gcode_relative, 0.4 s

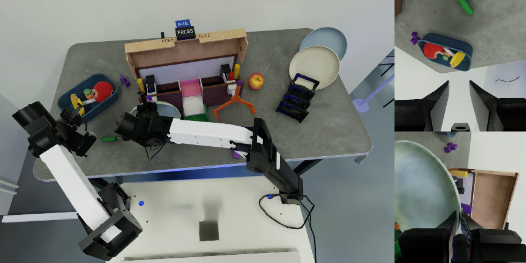R 286 176 213, 89 12 -43, 43 8 90, 5. L 221 428 223, 66 27 -71, -66 66 -36, 30. Camera -150 31 819, 47 -1 -88, -5 -100 -1

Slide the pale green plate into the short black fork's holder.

T1 G91 G1 X-0.5 Y0.0 Z-6.8 A0.0 B0.0 C0.0 S0.0
T2 G91 G1 X0.0 Y0.0 Z0.0 A0.0 B0.0 C0.0 S29.6
